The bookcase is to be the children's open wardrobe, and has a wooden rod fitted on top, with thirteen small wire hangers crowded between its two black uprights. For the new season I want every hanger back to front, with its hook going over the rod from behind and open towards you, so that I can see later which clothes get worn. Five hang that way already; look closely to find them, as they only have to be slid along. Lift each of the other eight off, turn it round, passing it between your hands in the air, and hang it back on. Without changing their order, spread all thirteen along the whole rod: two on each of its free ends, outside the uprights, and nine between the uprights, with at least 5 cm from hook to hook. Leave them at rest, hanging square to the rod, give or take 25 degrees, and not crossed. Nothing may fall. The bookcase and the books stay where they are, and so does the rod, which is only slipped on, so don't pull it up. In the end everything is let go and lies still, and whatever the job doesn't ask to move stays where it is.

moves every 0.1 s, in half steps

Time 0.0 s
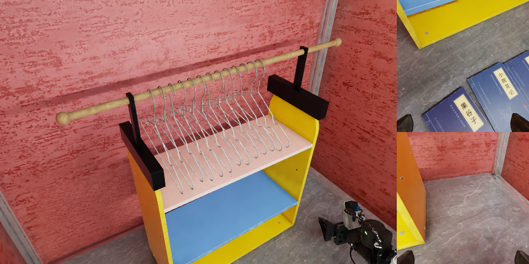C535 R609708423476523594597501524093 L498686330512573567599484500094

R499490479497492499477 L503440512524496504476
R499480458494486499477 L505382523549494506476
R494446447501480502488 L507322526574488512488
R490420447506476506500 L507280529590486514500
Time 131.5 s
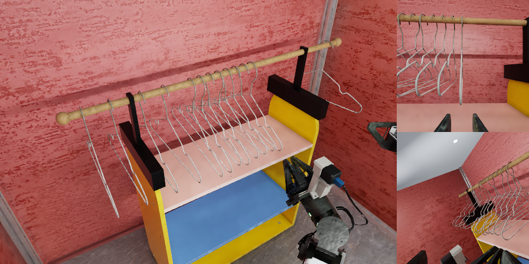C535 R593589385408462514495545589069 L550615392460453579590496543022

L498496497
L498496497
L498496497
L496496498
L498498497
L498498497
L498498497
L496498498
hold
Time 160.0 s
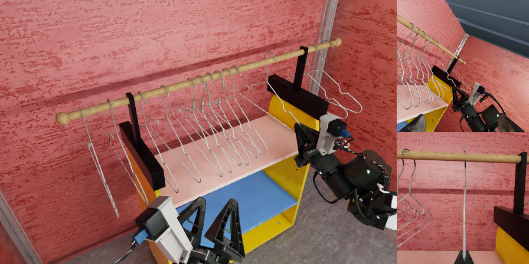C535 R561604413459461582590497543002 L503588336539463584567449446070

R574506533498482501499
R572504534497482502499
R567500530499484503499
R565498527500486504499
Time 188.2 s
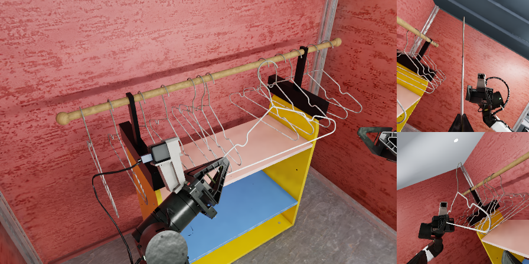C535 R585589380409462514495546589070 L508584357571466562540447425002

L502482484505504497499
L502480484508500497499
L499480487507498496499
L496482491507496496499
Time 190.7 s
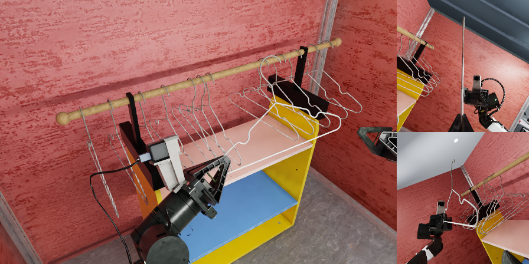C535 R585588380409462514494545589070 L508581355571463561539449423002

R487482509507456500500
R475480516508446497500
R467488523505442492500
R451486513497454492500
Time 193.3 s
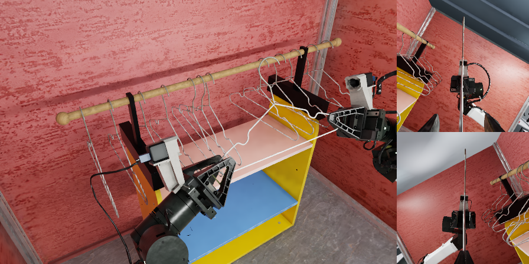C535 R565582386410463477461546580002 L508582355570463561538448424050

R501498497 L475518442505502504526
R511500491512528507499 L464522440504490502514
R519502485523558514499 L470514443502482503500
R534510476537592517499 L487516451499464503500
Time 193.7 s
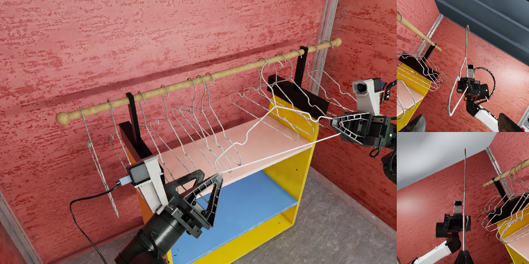C535 R567584383408462488472542586002 L501587349565462566543446427070

R544510476551614520499 L490524462495448503500
R553512483555624522499 L494526461495438503500
R556514498552626526499 L489522464496434505500
R554520510546624527499 L490516478497452502500
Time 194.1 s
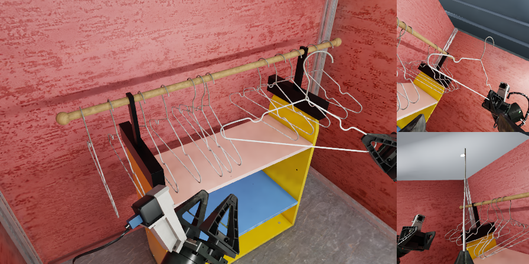C535 R577584369417448519513515598002 L504586336547461580562449439070

R558518513542622532499 L492514491497470499500
R559524507539616532499 L487520513493486497500
R565520494536610534499 L484524522493492497500
R547510489527576528499 L489518519494496499500
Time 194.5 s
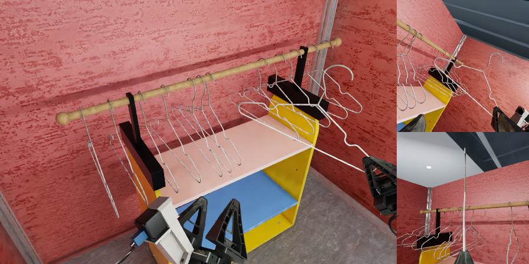C535 R578594365435437542555500584002 L503586335539461584566448446070

R529498486519544521499 L494512513
R528480496512524518499 L499508510
R520480494509512513499 L499508510
R510484493507504510499 L500506507
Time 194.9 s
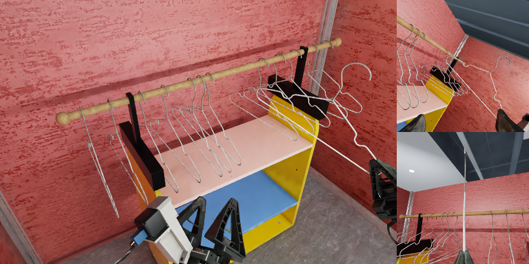C535 R582594364445431548567499575002 L503587336538462584567448446070

R502490492505500508499 L499506506
R499492491504498507499 L501502502
R499492491504498507499
R500494493503498505499
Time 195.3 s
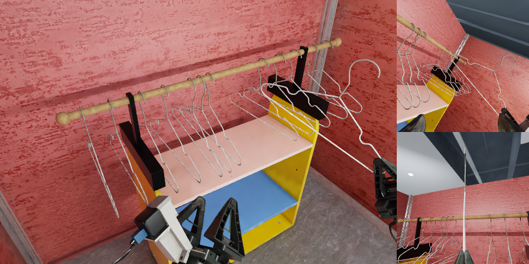C535 R583593364448429547567500574002 L503588337538463584567448447070

R500496496
R496500498
R494504499
R494504499
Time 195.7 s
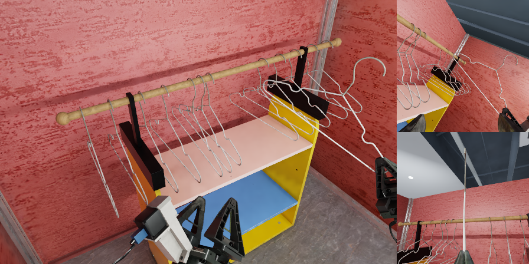C535 R584592363449428547567501574002 L503588337538463584567448447070

hold
hold
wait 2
R473516529490520488499
R447534558479542478499
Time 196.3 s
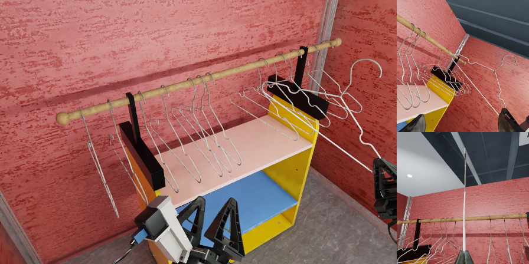C535 R581594364449430550569500572002 L503588337538463584567448447070

R420546575470550472499
R413548582467552471499
R419540581467544478499
R428530577470534486499
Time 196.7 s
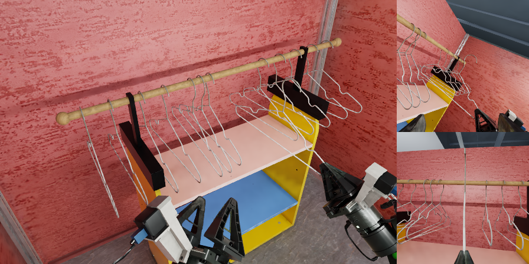C535 R561605376449450570583495556002 L503588337538463584567448447070

R438518581471524492499
R440520584474514493499
R449518587479508501499
R455514581485502507499
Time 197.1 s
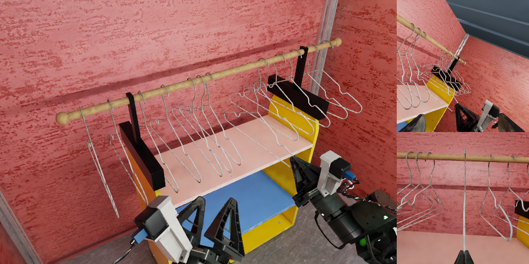C535 R550611388453461579587495549002 L503588337538463584567448447070

R459514574492498510499
R461510568497494509499
R459502574493494504499
R454494580488494500499
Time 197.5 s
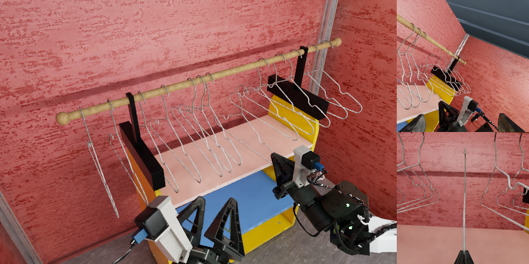C535 R542618401454466582588495548002 L503588337538463584567448447070

R458470572483494496499
R465456563481496493499
R480440539479498490499
R489432524480500487499
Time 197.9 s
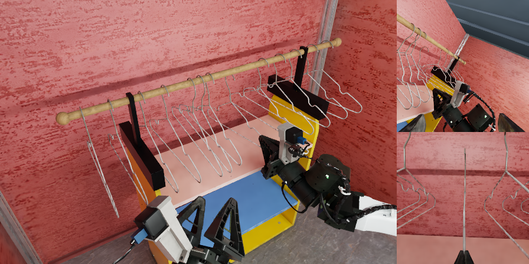C535 R537609410452474584588496548002 L503588337538463584567448447070

R504420507490500492499
R513414499500500500499
R518434491511500510499
R517446486518500517499
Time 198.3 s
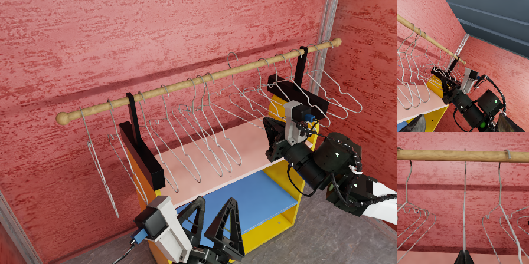C535 R538597409453473584588497548002 L503588337538463584567448447070

R510482486515500512499
R510502486513500509499
R516494487510498508499
R524470485509498513499
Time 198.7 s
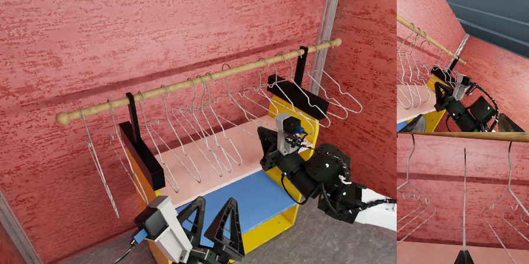C535 R535605410452474584588492548002 L503588337538463584567448447070

R533440481509498518499
R536434479510498520499
R535438480509498518499
R533440481509498518499
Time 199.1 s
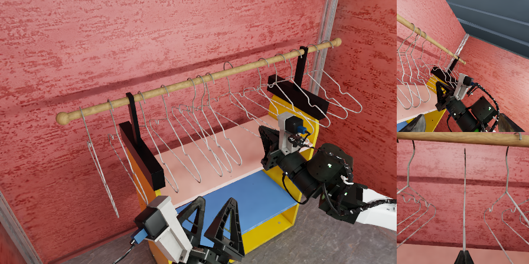C535 R537603409453471583588494548002 L503588337538463584567448447070

R539452472511500521499
R540474467513502520499
R529508472511502514499
R515532483507504507499
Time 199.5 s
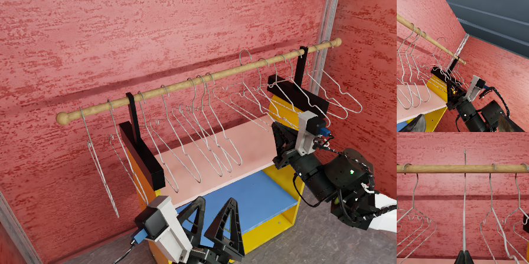C535 R543598403455461580587499549002 L503588337538463584567448447070

R504540495504504502499
R500540500
R496532505498502497499
R493524507496502493499
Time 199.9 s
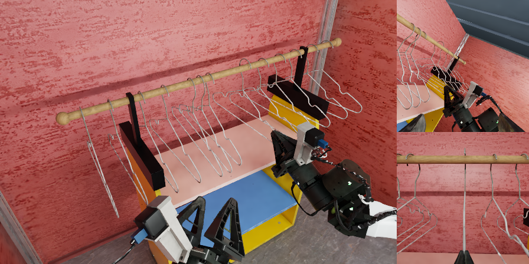C535 R542603403455460580587499548002 L503588337538463584567448447070

R494518506496502493499
R494516506497502495499
R494516506497502495499
R494516506497502495499
R494516506497502495499
R494516506497502495499
R494516506497502495499
R494516506497502495499
R494516506497502495499
R494516506497500495499
R493514504
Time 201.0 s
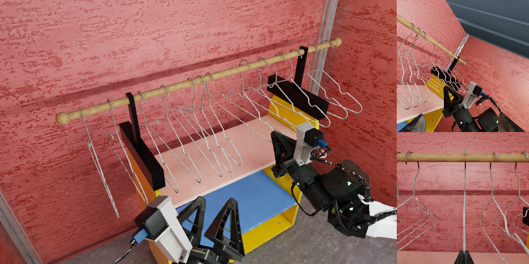C535 R542604403455461580588498548002 L503588337538463584567448447070

R495512503
R497506502
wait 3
R503502505
R510502508
R509502506
